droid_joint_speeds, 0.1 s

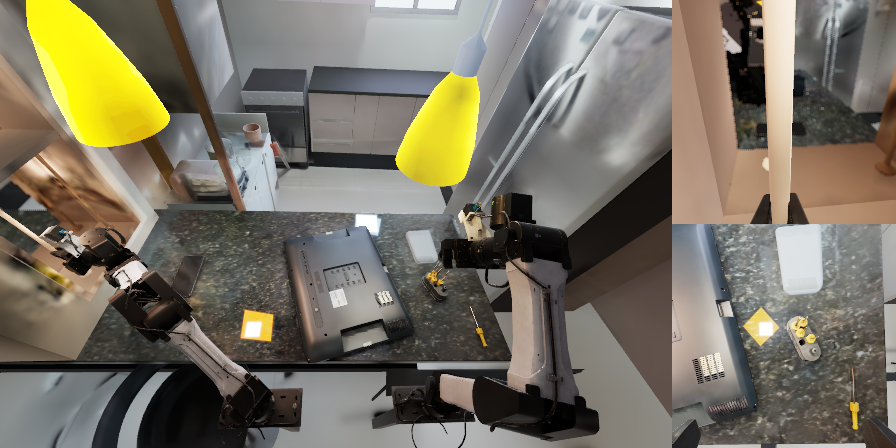R joints -14 77 97 -83 -6 -11, 275 -279 306, 47 -1 -88, -2 -100 0, 95. L joints 52 141 111 31 -33 0, 353 824 216, 9 100 1, 100 -9 0, 10. Camera -76 59 838, 65 -4 -76, -2 -100 3

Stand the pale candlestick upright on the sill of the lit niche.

[0.00, 0.00, 0.00, 0.00, 0.00, 0.00, 0.00, -0.01, 0.00, 0.05, -0.19, -0.02, 0.00, 0.58]
